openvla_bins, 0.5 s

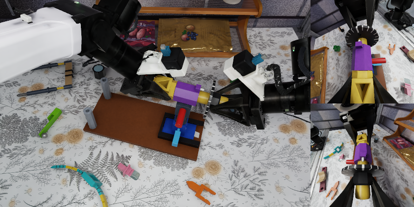R 134 -2 525, -85 7 53, 30 -77 57, 36. L 26 -33 542, 73 46 51, -30 88 -36, 38. Camera 590, 1 -59 -81

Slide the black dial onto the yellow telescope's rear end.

127 128 128 127 128 127 0 128 128 128 128 128 128 74
